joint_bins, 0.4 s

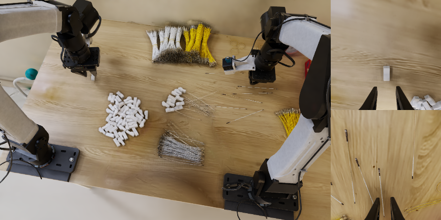R joints 6 108 73 -54 1 -88, 343 -278 39, 3 0 -100, 100 5 2, 17. L joints -12 98 61 -53 1 -25, 280 248 39, -1 -1 -100, 22 -98 0, 29. Camera -102 -63 704, 40 6 -91, 16 -99 0

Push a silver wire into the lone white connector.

127 127 127 129 127 127 45 128 128 128 128 128 128 77
